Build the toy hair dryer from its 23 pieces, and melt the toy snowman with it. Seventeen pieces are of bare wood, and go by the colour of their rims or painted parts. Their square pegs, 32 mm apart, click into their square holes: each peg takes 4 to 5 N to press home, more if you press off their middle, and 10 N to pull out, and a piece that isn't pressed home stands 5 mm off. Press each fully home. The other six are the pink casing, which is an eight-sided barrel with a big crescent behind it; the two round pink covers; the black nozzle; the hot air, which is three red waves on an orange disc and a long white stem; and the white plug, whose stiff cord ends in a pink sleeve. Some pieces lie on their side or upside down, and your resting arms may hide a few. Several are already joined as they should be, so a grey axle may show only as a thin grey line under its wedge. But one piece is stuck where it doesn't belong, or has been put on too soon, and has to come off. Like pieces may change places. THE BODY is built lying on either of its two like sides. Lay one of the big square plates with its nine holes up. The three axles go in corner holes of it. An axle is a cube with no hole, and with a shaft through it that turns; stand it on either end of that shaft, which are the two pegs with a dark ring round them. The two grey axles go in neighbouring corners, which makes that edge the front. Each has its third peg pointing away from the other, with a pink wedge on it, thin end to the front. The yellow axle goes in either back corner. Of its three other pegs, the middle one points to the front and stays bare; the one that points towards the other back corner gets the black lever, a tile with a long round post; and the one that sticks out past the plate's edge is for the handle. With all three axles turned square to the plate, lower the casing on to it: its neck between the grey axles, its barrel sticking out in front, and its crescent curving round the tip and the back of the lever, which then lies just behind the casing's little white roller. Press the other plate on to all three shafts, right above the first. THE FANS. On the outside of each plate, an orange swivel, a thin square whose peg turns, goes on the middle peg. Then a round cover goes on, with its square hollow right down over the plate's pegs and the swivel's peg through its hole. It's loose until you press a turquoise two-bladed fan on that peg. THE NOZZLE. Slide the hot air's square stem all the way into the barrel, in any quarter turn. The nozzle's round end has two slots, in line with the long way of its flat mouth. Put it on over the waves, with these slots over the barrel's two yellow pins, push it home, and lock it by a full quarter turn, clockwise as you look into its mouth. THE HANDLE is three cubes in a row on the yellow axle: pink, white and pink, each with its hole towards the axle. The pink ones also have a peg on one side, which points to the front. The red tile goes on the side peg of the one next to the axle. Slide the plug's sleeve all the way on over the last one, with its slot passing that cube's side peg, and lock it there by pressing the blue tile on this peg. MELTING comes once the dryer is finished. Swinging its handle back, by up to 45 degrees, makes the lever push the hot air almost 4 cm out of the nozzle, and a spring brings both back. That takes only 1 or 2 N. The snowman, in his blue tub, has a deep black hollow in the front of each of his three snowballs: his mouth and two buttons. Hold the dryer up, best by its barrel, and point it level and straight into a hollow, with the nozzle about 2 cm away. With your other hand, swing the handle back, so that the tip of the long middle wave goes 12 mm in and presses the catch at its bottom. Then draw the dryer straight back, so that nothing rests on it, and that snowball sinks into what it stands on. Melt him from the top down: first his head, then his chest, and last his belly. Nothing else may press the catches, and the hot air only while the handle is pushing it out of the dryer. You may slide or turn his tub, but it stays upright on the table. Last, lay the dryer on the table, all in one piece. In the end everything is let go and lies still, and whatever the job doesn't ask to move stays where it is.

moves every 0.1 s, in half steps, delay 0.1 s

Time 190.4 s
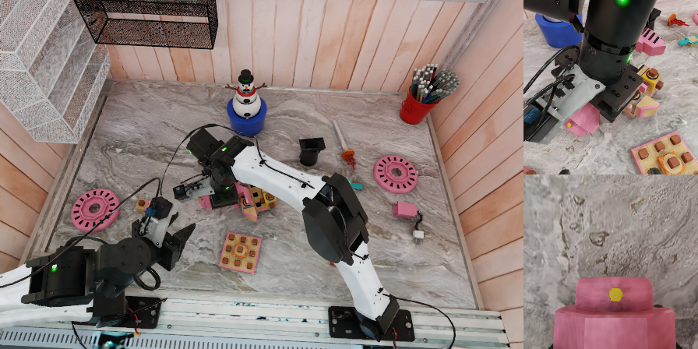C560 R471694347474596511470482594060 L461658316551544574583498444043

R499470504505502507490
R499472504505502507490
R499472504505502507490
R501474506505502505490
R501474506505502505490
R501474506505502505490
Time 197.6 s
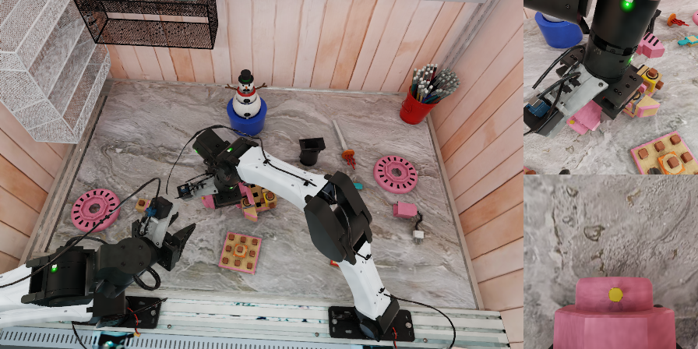C560 R473696348472595511471481594060 L461658316551544574583498444043

R525508492490500500490
R528510495484502501490
R530510497478502500490
R534512496473502499490
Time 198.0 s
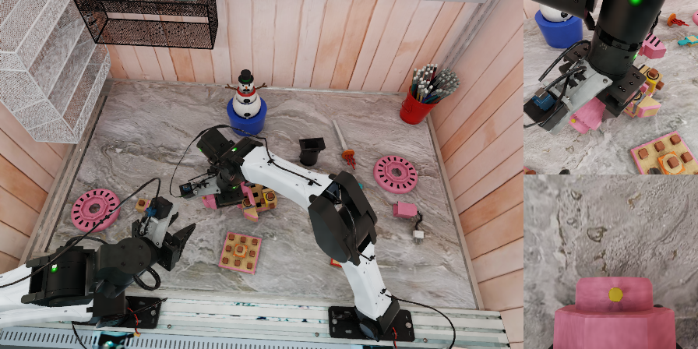C560 R474696348468594508472482594060 L461658316551544574583498444043

R526510496474500500490
R519512495474500504490
R517514495475500506490
R517516495477500508490
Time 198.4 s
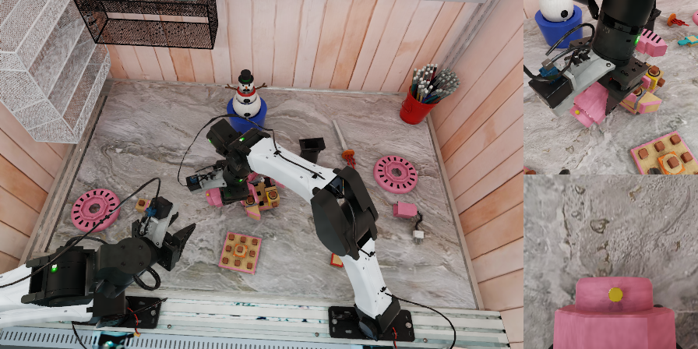C560 R476695349464593499473491596060 L461658316551544574583498444043

R514520498479500510490
R512524498482498511490
R512528498486498511490
R510532496489498508490
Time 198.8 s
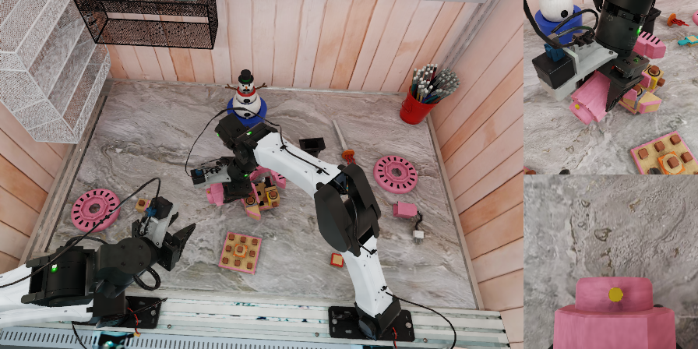C560 R476693349455589491474496596060 L461658316551544574583498444043

R510536498492500503490
R510538498
R512540498497500494490
R516540499497500492490
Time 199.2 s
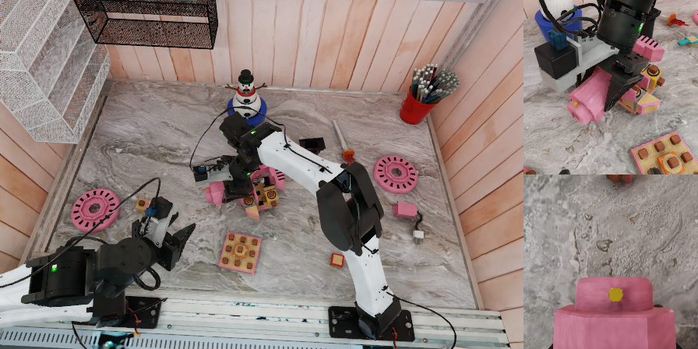C560 R475692349450586489473497596060 L461658316551544574583498444043

R516542499496500490490
R516542499496500490490
R516542499496500490490
R516542499496500490490
R516542499496500490490
R516542499496500490490
R516540499496500490490
R516540499496500490490
R516540499496500490490
R500500500500500500490
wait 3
R500494500 L502502500497496494500
R500484500 L502506502496490490500
R500464500 L505516505488478476500
R500446498 L508524511481468463500
